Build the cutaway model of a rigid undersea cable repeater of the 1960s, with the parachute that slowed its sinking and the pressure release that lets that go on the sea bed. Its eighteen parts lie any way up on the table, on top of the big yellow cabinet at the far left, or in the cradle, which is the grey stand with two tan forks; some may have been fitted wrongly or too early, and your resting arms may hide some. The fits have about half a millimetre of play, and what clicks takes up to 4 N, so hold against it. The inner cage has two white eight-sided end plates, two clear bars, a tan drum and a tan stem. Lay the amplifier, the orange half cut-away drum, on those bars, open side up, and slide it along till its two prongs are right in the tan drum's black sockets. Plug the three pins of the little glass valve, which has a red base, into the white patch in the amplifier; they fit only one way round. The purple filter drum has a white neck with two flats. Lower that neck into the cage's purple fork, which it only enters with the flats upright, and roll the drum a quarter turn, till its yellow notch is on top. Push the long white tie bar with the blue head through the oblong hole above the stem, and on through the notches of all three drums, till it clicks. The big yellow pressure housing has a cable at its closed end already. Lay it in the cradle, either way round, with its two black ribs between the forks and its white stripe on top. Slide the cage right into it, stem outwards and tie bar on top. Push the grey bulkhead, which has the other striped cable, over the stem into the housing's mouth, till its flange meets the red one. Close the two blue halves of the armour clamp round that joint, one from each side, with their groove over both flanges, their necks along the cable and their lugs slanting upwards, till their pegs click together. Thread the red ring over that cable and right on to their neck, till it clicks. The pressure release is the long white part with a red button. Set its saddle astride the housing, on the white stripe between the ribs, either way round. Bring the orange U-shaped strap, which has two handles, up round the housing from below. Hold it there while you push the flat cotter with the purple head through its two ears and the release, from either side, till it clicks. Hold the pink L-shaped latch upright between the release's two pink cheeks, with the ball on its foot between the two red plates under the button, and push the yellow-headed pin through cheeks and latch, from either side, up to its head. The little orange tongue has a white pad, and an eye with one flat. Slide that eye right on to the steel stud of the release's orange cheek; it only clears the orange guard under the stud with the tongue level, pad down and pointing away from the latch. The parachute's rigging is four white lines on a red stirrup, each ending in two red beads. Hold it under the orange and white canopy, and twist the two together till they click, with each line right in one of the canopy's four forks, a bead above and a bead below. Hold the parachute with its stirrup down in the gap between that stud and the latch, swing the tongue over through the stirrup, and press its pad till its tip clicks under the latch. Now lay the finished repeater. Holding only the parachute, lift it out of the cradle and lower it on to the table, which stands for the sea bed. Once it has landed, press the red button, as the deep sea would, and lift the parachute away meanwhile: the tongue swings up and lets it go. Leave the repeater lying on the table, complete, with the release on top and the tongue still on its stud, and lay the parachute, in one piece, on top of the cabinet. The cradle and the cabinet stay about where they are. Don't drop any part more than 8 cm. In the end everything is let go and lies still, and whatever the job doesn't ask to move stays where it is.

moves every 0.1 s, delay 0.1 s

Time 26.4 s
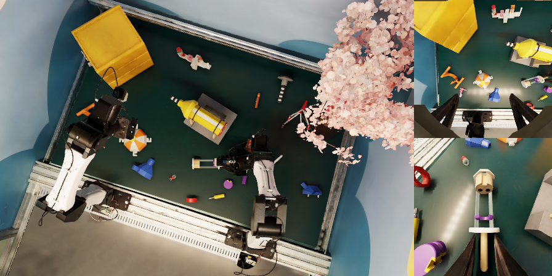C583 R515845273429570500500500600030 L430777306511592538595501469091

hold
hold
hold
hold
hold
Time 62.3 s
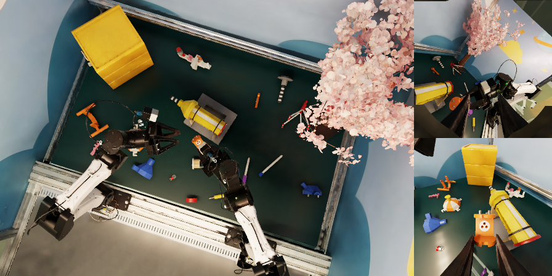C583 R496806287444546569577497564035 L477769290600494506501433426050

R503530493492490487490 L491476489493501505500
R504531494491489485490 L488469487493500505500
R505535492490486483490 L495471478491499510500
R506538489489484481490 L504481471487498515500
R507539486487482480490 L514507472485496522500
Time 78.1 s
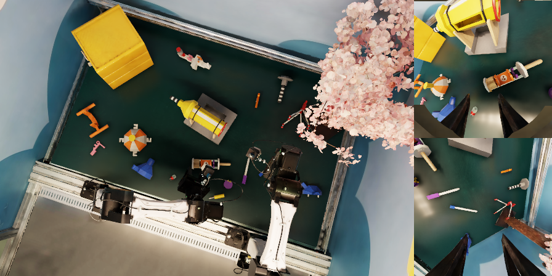C583 R562797276510591540544460580056 L488824265499566575586539466050

L503522504496481480500
L500517503497486486500
L499517503497487488500
L499517502497488489500
L498517503498488490500
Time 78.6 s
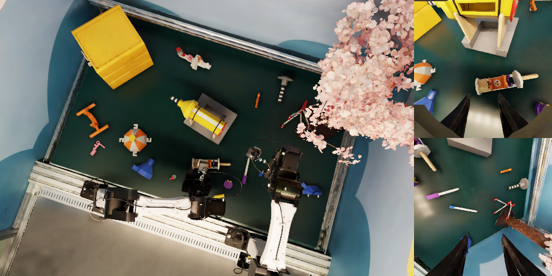C583 R562797276510591540544460580056 L491829266500570572597518483050

L496515502498491493500
L496514502498492494500
L496514502498492493500
L497515503498491493500
L496515504498491493500
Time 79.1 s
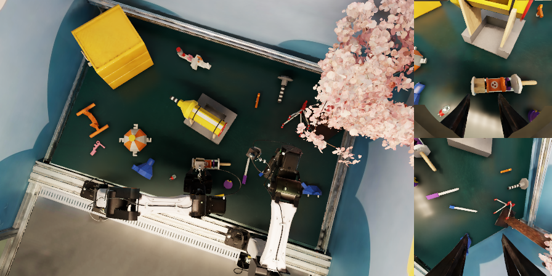C583 R562797276510591540544460580056 L492832267500571570600506493050

L496513503499493496500
L495510502499496498500
L495508500
L494507500
L493506501
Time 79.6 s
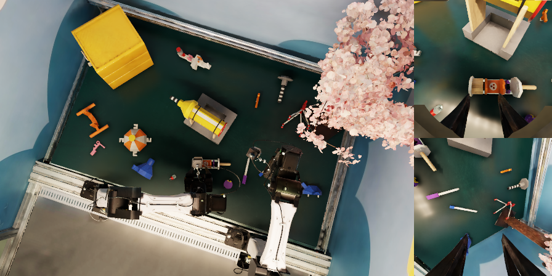C583 R562797276510591540544460580056 L493834267501572569600499500050

L493506501
L495504501
L498502501
hold
hold
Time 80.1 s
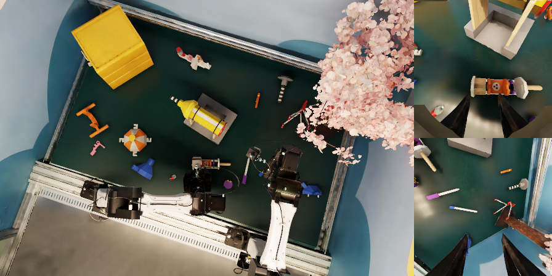C583 R562797276509591541545460580056 L491836268499573569600501500050

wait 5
L498505503501501500500
L496510506503502500500
L496512509503502500500
L501507511503502499500
L505502511504502498500
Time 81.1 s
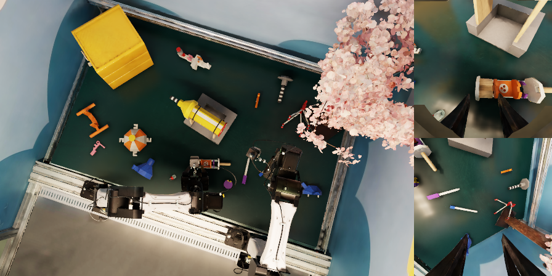C583 R562798276509591540545460580056 L488840269498572569600502500050

L505500508503502498500
L503501507503502499500
L504500507503502499500
L503501509503502500500
L503501510503501500500
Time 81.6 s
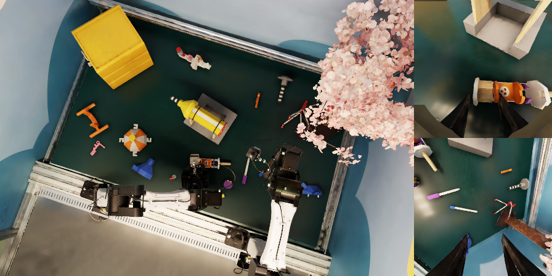C583 R562798276509591540545460580056 L489843271500572569600501499050

L503501508503501500500
L503500506503501500500
L502500504503502501500
L502499503503502501500
L501499503503501501500
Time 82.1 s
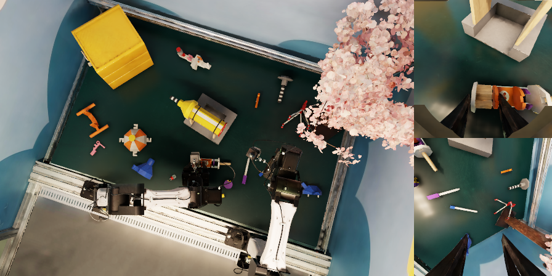C583 R562798276509591540545460580056 L489843273501572569600500499050

L501498503503501501500
L501498503503501501500
L501498503
L501498502
hold
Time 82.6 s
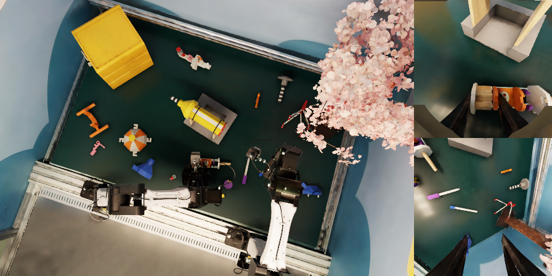C583 R562798276509591540545460580056 L490843273501571570600501498050

hold
hold
L501500500500500500460
L501500499499500500460
L501500499499500500466
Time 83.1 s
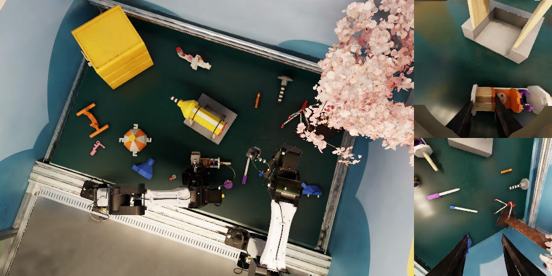C583 R562798276509591540545460580056 L489843274500570572600501498035

L501500499499500499466
L501500499499500499466
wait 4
L501500499499500499522
L501500499499500499522
L501500499499500499520
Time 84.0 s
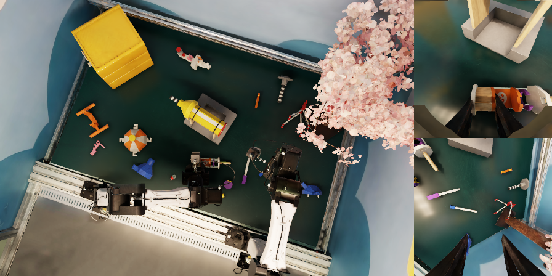C583 R562798276509591540545460580056 L490843274501570572600501498045

hold
hold
hold
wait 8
L499491490
L500483480
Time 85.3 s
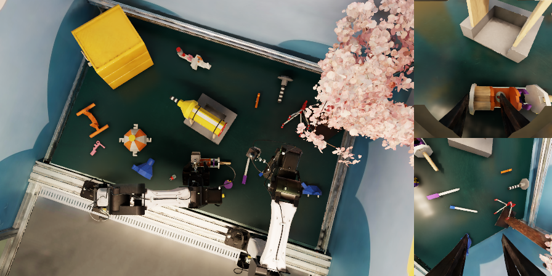C583 R562797276509591540545460580056 L490843274501570571600501498055

L498470489498497498500
L500459500495493494500
L498458510495491493500
L493458519494488492500
L489463522493488493500
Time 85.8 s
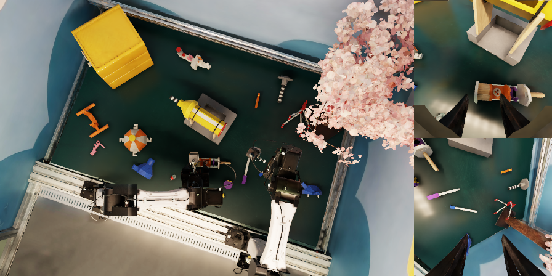C583 R562797276509591540545460580056 L489834273499573568600497504055

L488467520492488494500
R489502505499498500500 L487467523491487492500
R479504509497496500500 L486467524490486490500
R478505509497496500500 L488475518492489491500
R472507509496496500500 L488477517492489491500
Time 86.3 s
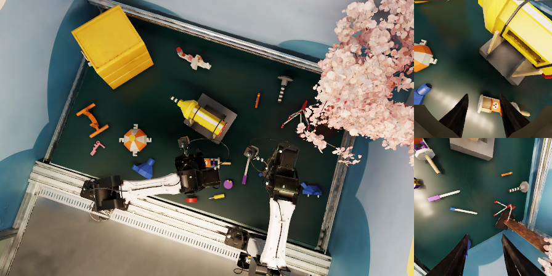C583 R560798277508591540543460581056 L484824283495579561598491520055

R468507509495496499500 L489479516492489490500
R467507510495496499500 L491480515493489490500
R464508508495496498500 L490477517493488488500
R465510505494497498500 L490475517494489488500
R462509505494497497500 L489475517494489487500
